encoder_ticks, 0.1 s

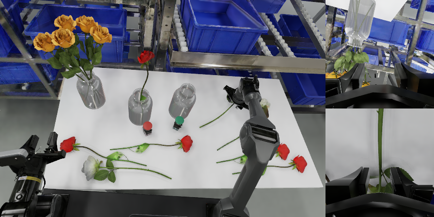R joints -9 136 -109 -11 57 39, 504 -422 52, 20 -21 -96, 69 72 -1, 33. L joints 4 11 -9 7 17 -19, 189 325 210, 96 13 -24, -18 96 -22, 48. Camera -2 15 845, 48 -9 -88, 5 -99 13
1940,3591,807,1918,2697,2495,33,2089,2177,1949,2122,2246,1826,48

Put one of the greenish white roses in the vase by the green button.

1938,3613,802,1917,2679,2495,34,2089,2177,1949,2122,2246,1826,48
